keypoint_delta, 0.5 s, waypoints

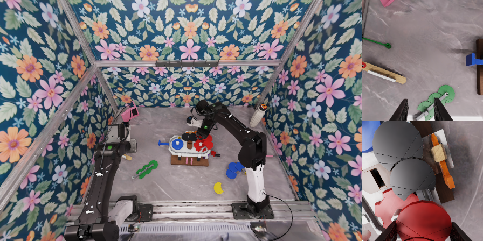R 125 738 500, -16 99 7, 45 1 89, 59. L -260 667 390, -2 81 59, 100 0 3, 31. Camera 883, 0 77 64, 100 0 0

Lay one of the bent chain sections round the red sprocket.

R500510501502500507494499496 L500502497507502496498502497
